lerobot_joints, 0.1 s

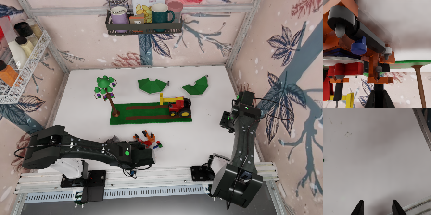R joints -24 54 51 -66 0 1, 182 -385 160, 31 -14 -94, -43 -90 -1, 37. L joints -85 86 44 -37 -45 105, 141 54 82, 71 -6 -70, 10 99 1, 11. Camera -193 -48 893, 55 -3 -83, -4 -100 0
{"right_j1.pos": -23.9, "right_j2.pos": 54.0, "right_j3.pos": 50.6, "right_j4.pos": -65.8, "right_j5.pos": 0.2, "right_j6.pos": 1.4, "right_grip.pos": 38, "left_j1.pos": -85.3, "left_j2.pos": 86.3, "left_j3.pos": 43.8, "left_j4.pos": -36.9, "left_j5.pos": -45.0, "left_j6.pos": 105.5, "left_grip.pos": 12}

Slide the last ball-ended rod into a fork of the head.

{"right_j1.pos": -23.9, "right_j2.pos": 54.0, "right_j3.pos": 50.6, "right_j4.pos": -65.8, "right_j5.pos": 0.2, "right_j6.pos": 1.4, "right_grip.pos": 39, "left_j1.pos": -85.4, "left_j2.pos": 86.4, "left_j3.pos": 43.6, "left_j4.pos": -37.6, "left_j5.pos": -45.0, "left_j6.pos": 105.5, "left_grip.pos": 0}
